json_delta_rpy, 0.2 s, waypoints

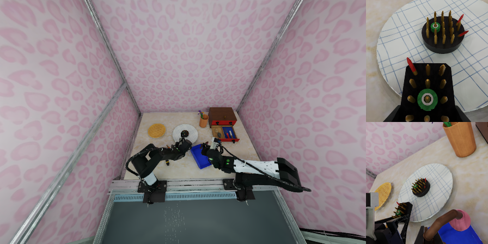R 239 -77 173, 90 25 -35, 2 -84 -54, 8. L 313 91 62, 77 -2 -63, -7 -100 -5, 48. Camera -134 87 887, 64 -1 -77, -2 -100 -1

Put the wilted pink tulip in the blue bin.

{"right": {"position": {"x": -27.8, "y": -2.0, "z": -23.4}, "rotation": {"roll": -3.7, "pitch": -3.2, "yaw": -5.5}, "grip": 0.04}, "left": {"grip": 0.39}}
